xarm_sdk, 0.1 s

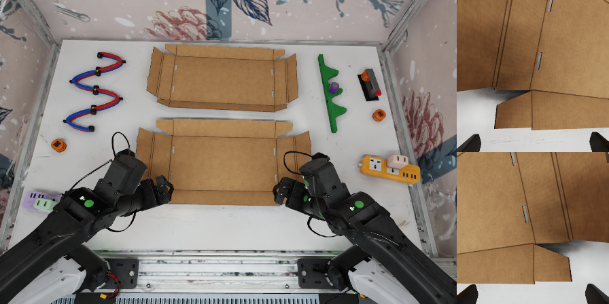R 188 -185 79, 37 27 -89, -22 -90 -37, 92. L 190 167 81, 37 -29 -88, 19 -91 38, 92. Camera -12 -4 847, 38 -2 -92, 0 -100 2
right.set_servo_cartesian([187.8, -184.9, 79.1, -157.6, -16.2, -20.2])
right.set_gripper_position(850)
left.set_servo_cartesian([190.4, 167.0, 80.7, 157.0, -16.2, 18.8])
left.set_gripper_position(850)

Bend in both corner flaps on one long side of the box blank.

right.set_servo_cartesian([187.2, -185.5, 79.2, -157.7, -16.3, -20.1])
left.set_servo_cartesian([189.7, 168.2, 80.2, 157.5, -16.2, 18.8])
